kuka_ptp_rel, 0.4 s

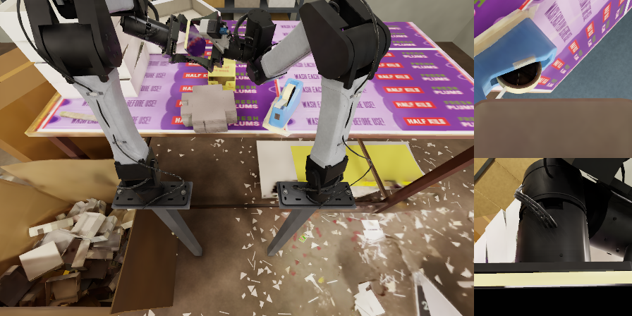R joints 30 106 56 61 -51 -35, 346 116 273, 16 98 12, 70 -20 69, 91. L joints 6 103 87 -58 61 -56, 387 119 230, 22 -86 -47, 69 -21 69, 74. Camera -244 -1 557, 57 -1 -82, 0 -100 1

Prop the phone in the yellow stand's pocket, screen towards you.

R: PTP_REL {A1 -0.04, A2 0.08, A3 -0.13, A4 0.24, A5 -0.06, A6 0.02}
R: GRIP(91.7)
L: PTP_REL {A1 0.00, A2 0.02, A3 0.18, A4 -0.20, A5 0.01, A6 0.01}
L: GRIP(60.2)
